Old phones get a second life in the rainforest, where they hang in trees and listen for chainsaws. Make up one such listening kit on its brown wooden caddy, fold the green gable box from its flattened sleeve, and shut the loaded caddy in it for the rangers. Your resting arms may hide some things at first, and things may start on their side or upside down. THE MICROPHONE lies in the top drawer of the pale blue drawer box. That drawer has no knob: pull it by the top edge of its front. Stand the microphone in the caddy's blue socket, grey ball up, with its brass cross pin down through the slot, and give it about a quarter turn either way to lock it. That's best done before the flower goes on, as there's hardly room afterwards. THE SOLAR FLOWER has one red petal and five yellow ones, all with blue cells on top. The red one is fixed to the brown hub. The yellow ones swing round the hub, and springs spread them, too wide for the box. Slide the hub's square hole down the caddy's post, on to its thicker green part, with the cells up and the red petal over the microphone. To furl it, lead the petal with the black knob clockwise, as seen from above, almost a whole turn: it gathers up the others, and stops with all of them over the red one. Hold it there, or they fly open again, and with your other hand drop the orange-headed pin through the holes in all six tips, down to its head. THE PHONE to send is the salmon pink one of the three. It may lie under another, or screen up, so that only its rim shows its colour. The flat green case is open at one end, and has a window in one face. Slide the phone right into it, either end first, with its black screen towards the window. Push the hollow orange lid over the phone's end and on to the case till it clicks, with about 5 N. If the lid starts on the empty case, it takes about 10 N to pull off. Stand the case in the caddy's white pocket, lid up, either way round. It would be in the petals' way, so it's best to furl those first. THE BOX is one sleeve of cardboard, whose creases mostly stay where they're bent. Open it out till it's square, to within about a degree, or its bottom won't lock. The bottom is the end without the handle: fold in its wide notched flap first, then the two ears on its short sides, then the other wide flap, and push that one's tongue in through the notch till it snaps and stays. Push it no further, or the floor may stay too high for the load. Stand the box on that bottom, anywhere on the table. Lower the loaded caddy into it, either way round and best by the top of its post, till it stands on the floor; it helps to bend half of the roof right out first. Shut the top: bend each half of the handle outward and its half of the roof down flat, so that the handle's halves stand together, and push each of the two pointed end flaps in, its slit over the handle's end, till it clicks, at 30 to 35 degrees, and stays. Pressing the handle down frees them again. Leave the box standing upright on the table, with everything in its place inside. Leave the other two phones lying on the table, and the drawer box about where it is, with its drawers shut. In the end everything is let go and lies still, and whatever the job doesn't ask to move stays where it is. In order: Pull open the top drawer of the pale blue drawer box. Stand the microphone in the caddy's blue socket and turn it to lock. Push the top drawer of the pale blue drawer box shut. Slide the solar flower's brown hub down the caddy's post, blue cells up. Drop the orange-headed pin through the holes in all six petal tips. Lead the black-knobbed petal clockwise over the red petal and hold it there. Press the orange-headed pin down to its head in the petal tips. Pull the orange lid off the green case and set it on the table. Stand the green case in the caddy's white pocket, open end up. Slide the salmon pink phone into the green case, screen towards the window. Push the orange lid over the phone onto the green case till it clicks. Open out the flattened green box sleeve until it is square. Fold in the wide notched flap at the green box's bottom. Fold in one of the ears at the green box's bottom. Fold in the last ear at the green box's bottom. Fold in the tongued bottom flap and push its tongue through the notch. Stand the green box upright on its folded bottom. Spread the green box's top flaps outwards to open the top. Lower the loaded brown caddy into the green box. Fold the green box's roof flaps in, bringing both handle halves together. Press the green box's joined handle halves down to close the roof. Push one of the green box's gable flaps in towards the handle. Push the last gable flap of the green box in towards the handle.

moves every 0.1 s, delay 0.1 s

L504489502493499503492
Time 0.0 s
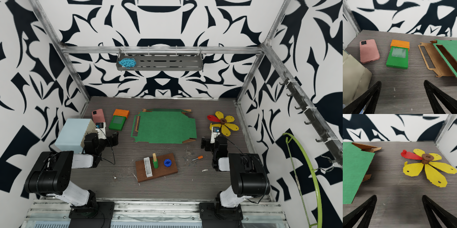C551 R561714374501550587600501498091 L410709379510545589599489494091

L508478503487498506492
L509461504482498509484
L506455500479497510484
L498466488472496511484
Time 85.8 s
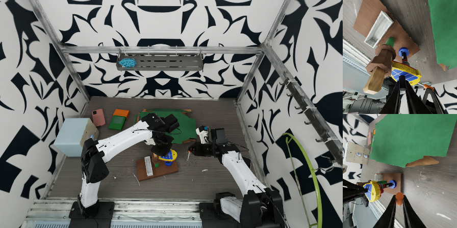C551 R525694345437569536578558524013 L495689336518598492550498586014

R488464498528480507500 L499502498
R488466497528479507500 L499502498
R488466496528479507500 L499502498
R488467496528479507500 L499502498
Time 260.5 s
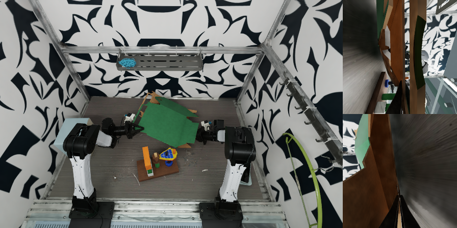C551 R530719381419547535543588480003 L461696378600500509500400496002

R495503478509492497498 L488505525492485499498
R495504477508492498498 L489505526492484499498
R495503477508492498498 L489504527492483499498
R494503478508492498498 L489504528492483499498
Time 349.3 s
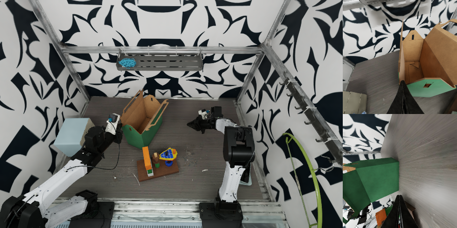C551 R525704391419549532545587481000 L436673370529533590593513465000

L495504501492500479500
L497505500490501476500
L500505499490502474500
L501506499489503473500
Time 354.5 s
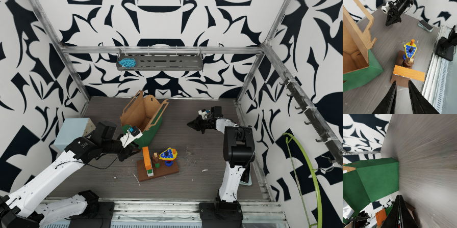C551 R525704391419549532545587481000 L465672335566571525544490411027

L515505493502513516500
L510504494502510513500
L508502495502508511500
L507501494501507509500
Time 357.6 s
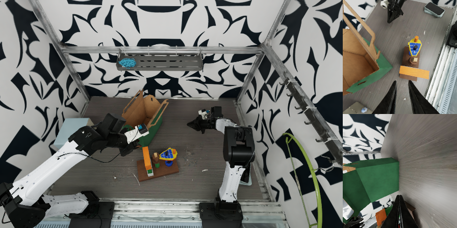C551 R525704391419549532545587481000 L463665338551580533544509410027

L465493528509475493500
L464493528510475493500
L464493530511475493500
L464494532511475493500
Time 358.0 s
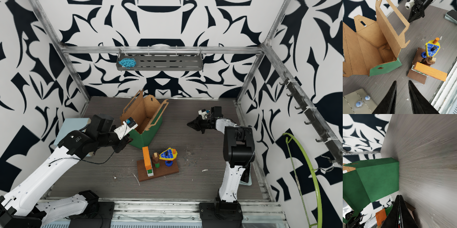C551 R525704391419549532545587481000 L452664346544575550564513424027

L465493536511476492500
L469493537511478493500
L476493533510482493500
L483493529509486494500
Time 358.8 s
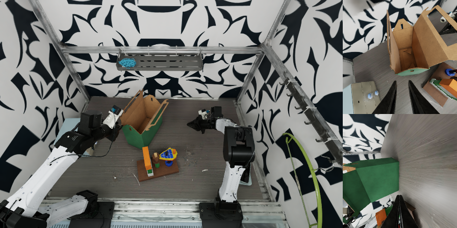C551 R525704391419549532545587481000 L438662362531563571585516449027

L492499515504494497500
L492499514504494497500
L492497513504494497500
L493497513504494497500
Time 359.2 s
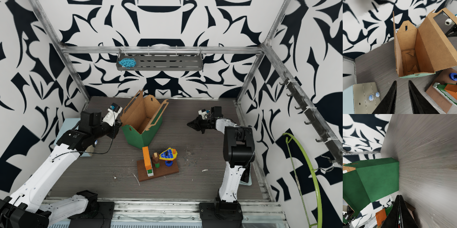C551 R525704391419549532545587481000 L437662366529562573587516453027

L493499512503494497500
L494498510503495497500
L495497507503496497500
L496497506503497498500
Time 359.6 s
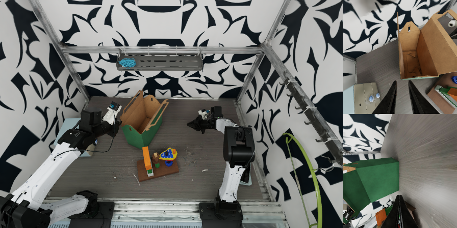C551 R525704391419549532545587481000 L436662368527561574588515455027

L496498505503497498500
L496498505502497498500
L496499504502497498500
L498501502
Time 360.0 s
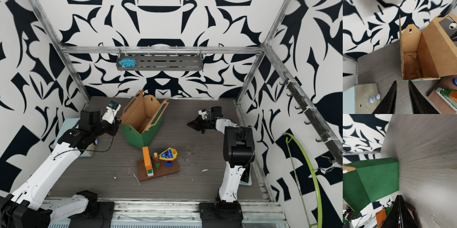C551 R525704391419549532545587481000 L435661369527559576589515457027

L499503500
L499502499
hold
hold
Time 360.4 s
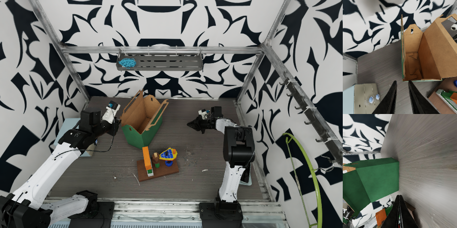C551 R525704391419549532545587481000 L435662369526559576590514458027

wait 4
L502506507501501499500
L503511514502501498500
L504512515501501498500
L506512517501502498500
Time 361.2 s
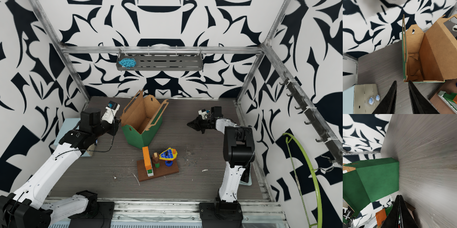C551 R525704391419549532545587481000 L434663371526558578590514459027

L508509516501502497500
L508509515501502497500
L507507511501502498500
L507506510
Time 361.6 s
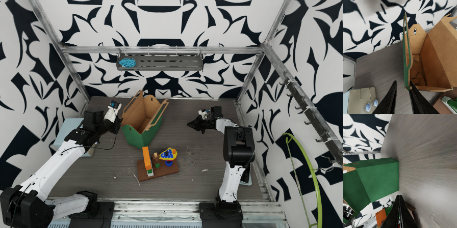C551 R525704391419549532545587481000 L435666375527557578590514459027

L506506509
L507507510
L507509510
L506508508
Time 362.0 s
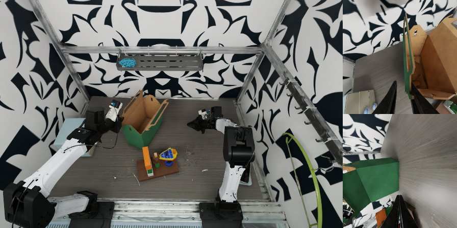C551 R525704391419549532545587481000 L436667377527555579590514460027

L506506506
L505504504
L505504503
L505505502
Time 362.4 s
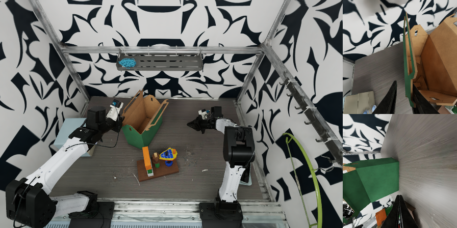C551 R525704391419549532545587481000 L436668378527555579590514460027

L506505502498502499492
L507505501498502499492
L506502500499501499485
L504499499500501500487
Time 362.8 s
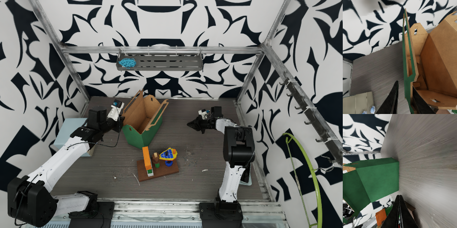C551 R525704391419549532545587481000 L437669379528556578590513459018

L502498499500500500489
L502498499501500500493
L502498500
L502498499
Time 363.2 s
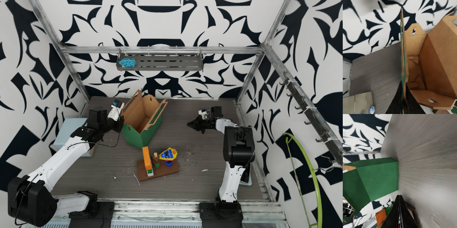C551 R525704391419549532545587481000 L437669379528556578590512459002

L502498499
L502498500
L501498500
hold
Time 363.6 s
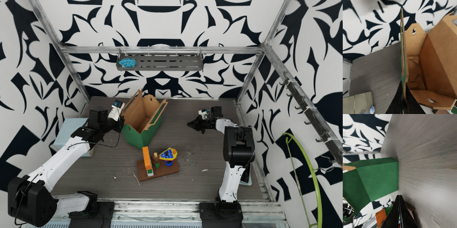C551 R525704391419549532545587481000 L438669379528556578590513459002

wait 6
L491497497497501493498
L481495495494501487498
L474495492492501481498
L471495489490502478498
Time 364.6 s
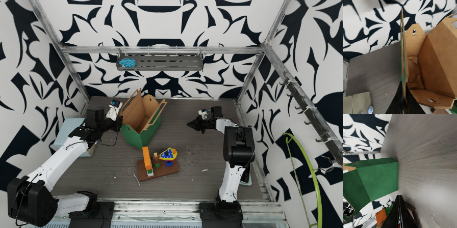C551 R525704391419549532545587481000 L434669379531557576591505459002

L476496487490504476498
L481496486490505475498
L483497485490506474498
L483497485490506474498
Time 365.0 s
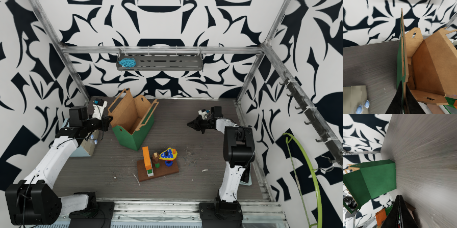C551 R525704391419549532545587481000 L423669377540556573591482463002

L483498486489507473498
L485499488490507474498
L493497490492507479498
L495498489493507482498
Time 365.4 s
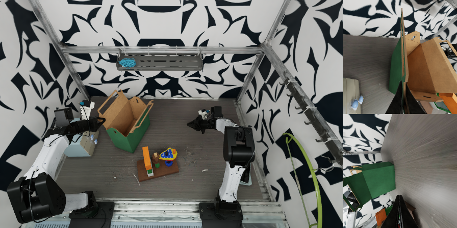C551 R525704391419549532545587481000 L414670375552552568585459466002

L496498490494506484498
L494499491494505485498
L496498492496505488498
L497498493496505489498
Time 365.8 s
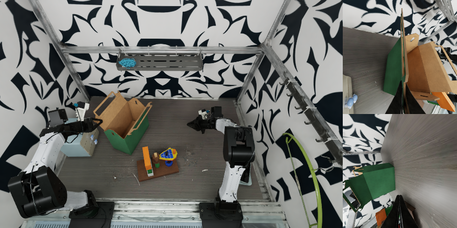C551 R525704391419549532545587481000 L411671373560548564578446467002

L497499493497504490498
L496500493496504490498
L495500493496503490498
L494501494496503490498
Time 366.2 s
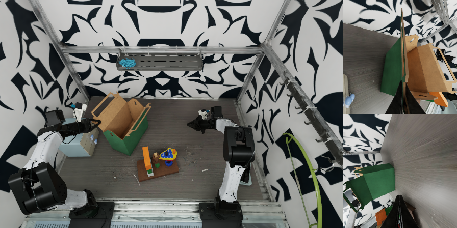C551 R525704391419549532545587481000 L409671372564545562573440468002

L496500494497503492498
L499500495498503494498
L501500495498503496498
L501500496498502496498
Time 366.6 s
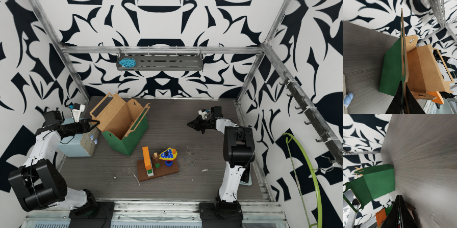C551 R525704391419549532545587481000 L408671372567543561570437468002

L500500496498502496498
L500500497498502496498
L500499497498501497498
L500499497
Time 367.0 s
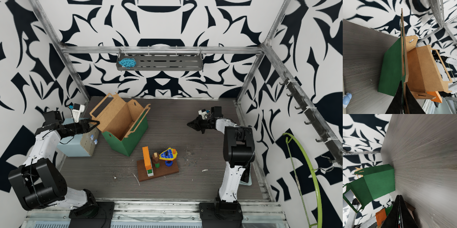C551 R525704391419549532545587481000 L408672372568542560569435468002

L501499498
hold
hold
hold
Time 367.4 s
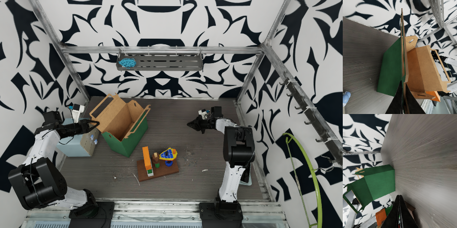C551 R525704391419549532545587481000 L408672371568542559568434469002

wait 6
L500499500501501500526
L500499500500501500526
L500499500500500500518
L499503500
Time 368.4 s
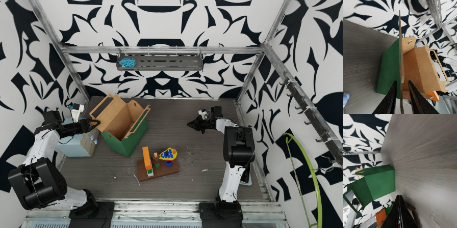C551 R525704391419549532545587481000 L408670371569541559567434467026

L499505499
L499505500
L499505499
L499505499
L490499491
L480493482
L483488470500501503500
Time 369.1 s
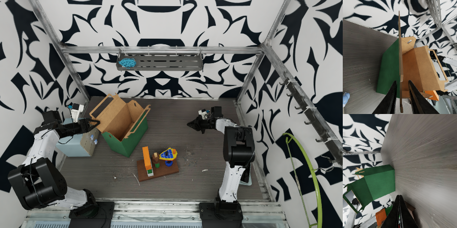C551 R525704391419549532545587481000 L406670370569541559568434468026

L494481462502504504500
L507485465502506503500
L521483464503508505500
L528482465504509507500
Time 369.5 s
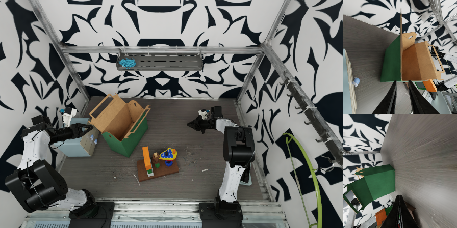C551 R525704391419549532545587481000 L402669361568545558570436468026

L533484463504510508500
L537490463502511510500
L538497463500511510500
L536499465499511510500
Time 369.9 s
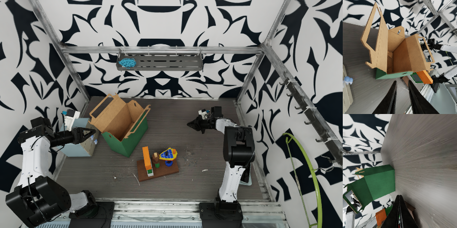C551 R525704391419549532545587481000 L412662352569547555571445457026

L535500466499511511500
L535500467500512512500
L532502470499511511500
L531503471499511512500
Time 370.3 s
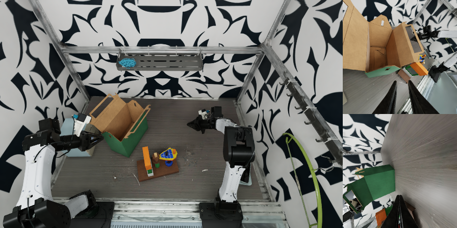C551 R525704391419549532545587481000 L424660342571553546570454445026

L531505472499512512500
L524505478499509510500
L524506479499509511500
L526507480500510512500
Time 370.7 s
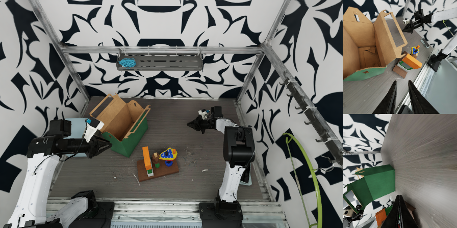C551 R525704391419549532545587481000 L435659334572559536564464432026

L520506485500507510500
L521505489503508511500
L523506492505508512500
L533508491506513513500
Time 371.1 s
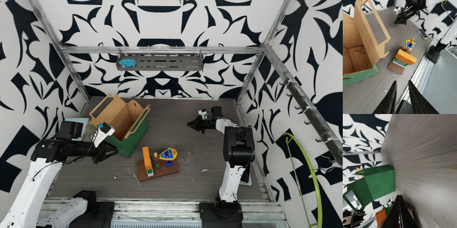C551 R525704391419549532545587481000 L444661327571566525556470423026

L535508495508513513500
L521506504507505510500
L522507510508505510500
L526507513509506510500
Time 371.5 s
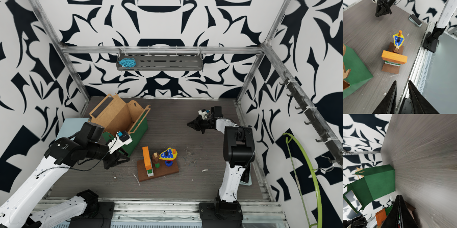C551 R525704391419549532545587481000 L455665321566574514542479412026

L525504511509506507500
L528504515510506507500
L528504519511506506500
L531505519511507507500
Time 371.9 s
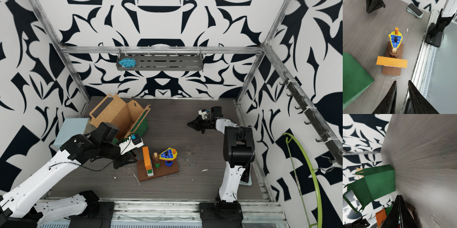C551 R525704391419549532545587481000 L463670322560580510534486407026

L528505521510506505500
L521502522510504503500
L516499522510503502500
L514497520509503501500
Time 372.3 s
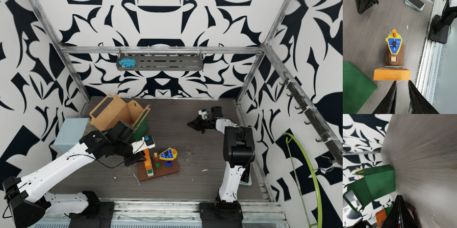C551 R525704391419549532545587481000 L471675325554583508527492404026

L513496517508503500500
L512496515507503500500
L511496513507502500500
L510495512506502500500
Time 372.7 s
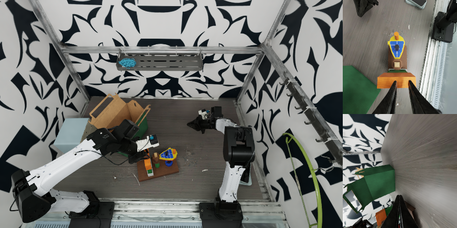C551 R525704391419549532545587481000 L474676329553584509524495403026

L510495512506502500500
L509495512506502500500
L508495510506501500500
L505494508505500499500
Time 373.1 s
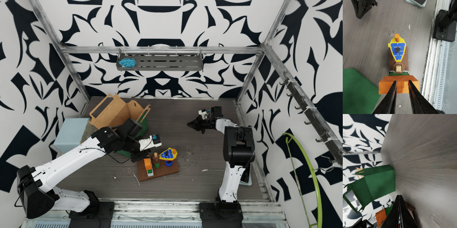C551 R525704391419549532545587481000 L476678330552585509522497402026

L504492507505500499500
L504492507504500498500
L504492507504499499500
L504492507504499499500
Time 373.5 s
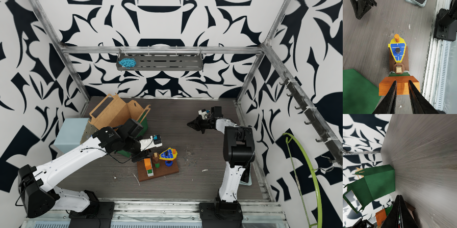C551 R525704391419549532545587481000 L476678330552585509521498402026

L503493506504499499500
L502497504
L500499501
hold
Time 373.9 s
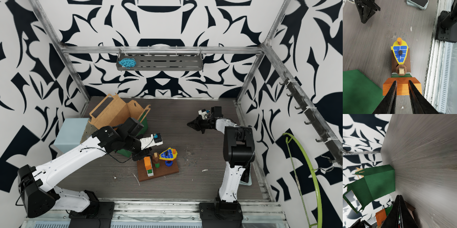C551 R525704391419549532545587481000 L477676332552584512522501402026

hold
hold
L504508501499500500500
L507514502498500500500
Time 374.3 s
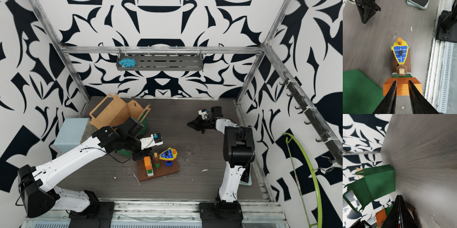C551 R525704391419549532545587481000 L477676332552584513522501402026

L509519503
L506519501497500501500
L505519500497500501500
L504517499497499501500
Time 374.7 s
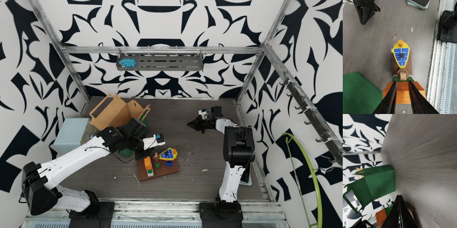C551 R525704391419549532545587481000 L480679334553584513521502402026

L505517499497499501500
L504518498497499501500
L503518499497499501500
L502516499497499501500
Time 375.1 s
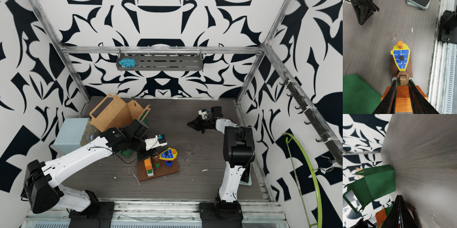C551 R525704391419549532545587481000 L482681334553584512521501402026

L502515499497499501500
L502515498
L501514497497500502500
L499513497497500502500
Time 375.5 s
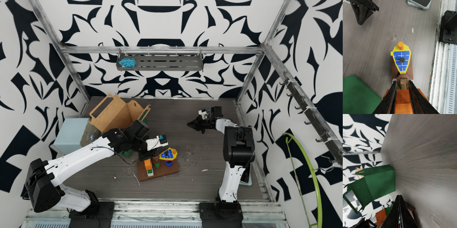C551 R525704391419549532545587481000 L483683334554583512521501402026

L498511497497499502500
L498509497
L497509497498499502473
L497510497498499502473
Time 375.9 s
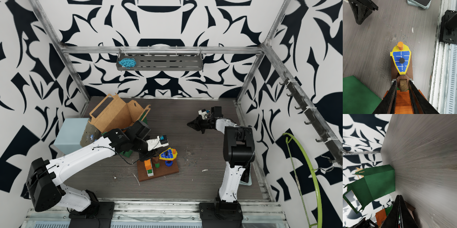C551 R525704391419549532545587481000 L484683334554584512521501402020

L497509498498499502487
L497509499498499502487
L497508499498499502487
L497508499
